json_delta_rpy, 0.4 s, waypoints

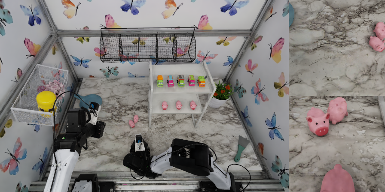R 241 91 15, 93 12 -35, 13 -99 1, 41. L 252 277 201, 68 -19 -71, -26 -97 1, 45. Camera -126 68 872, 63 -1 -77, -1 -100 1

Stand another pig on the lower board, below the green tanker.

{"right": {"position": {"x": 0.9, "y": 1.4, "z": -1.1}, "rotation": {"roll": 0.0, "pitch": 0.3, "yaw": 0.3}, "grip": 0.27}, "left": {"position": {"x": 0.1, "y": 0.0, "z": 0.1}, "grip": 0.51}}
